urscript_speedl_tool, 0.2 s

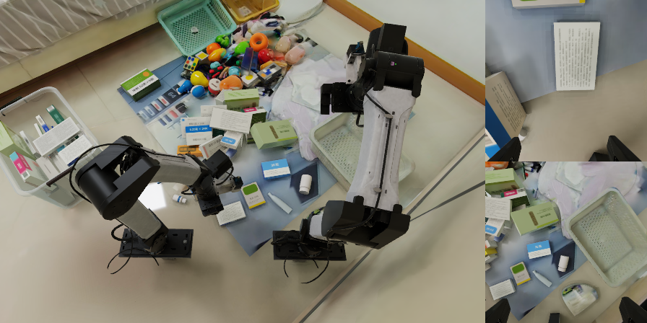R 248 527 439, 3 88 48, 100 -2 -3, 94. L -104 874 312, 8 100 0, 34 -3 -94, 76. Camera 998, 0 88 47, 100 0 0

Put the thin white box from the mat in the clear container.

speedl(in_tool([0.000, 0.000, 0.000, 0.00, 0.00, 0.00]), a=5) # right
rq_move(0) # right
speedl(in_tool([0.048, 0.098, 0.146, -0.09, -0.14, 0.25]), a=5) # left
rq_move(47) # left
